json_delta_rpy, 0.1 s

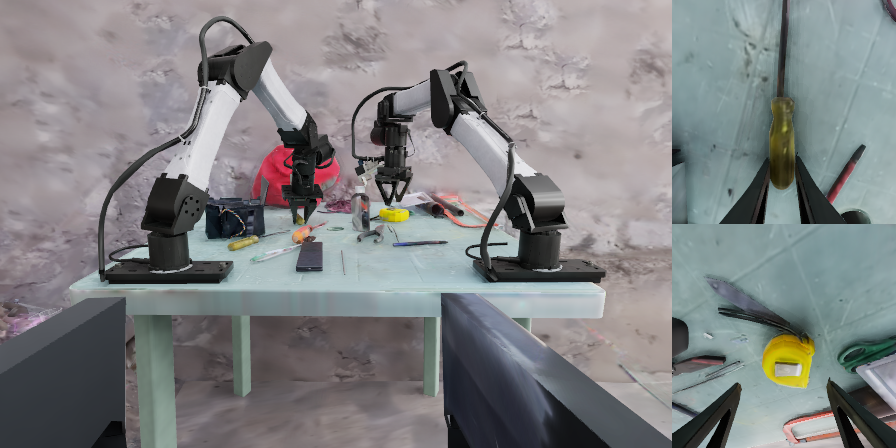R 450 -129 62, 0 2 -100, 88 -47 -1, 85. L 413 126 15, 34 11 -93, 27 -96 -1, 24. Camera -657 30 236, 98 0 -21, 0 -100 0

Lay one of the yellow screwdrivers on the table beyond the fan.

{"right": {"grip": 0.91}, "left": {"position": {"x": -0.3, "y": -0.6, "z": 0.0}, "grip": 0.01}}
